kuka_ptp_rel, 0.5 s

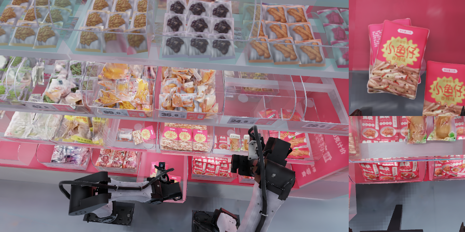R joints -23 63 93 -93 -9 -19, 187 -297 396, 48 -2 -88, -2 -100 1, 92. L joints -72 88 41 -32 -33 -70, 167 33 113, 57 3 -82, 3 -100 -1, 85. Camera -89 -35 1065, 57 3 -82, 9 -100 2

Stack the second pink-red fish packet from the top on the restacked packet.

L: PTP_REL {A1 11.68, A2 4.19, A3 -6.96, A4 16.02, A5 8.82, A6 17.88}
L: GRIP(91.3)
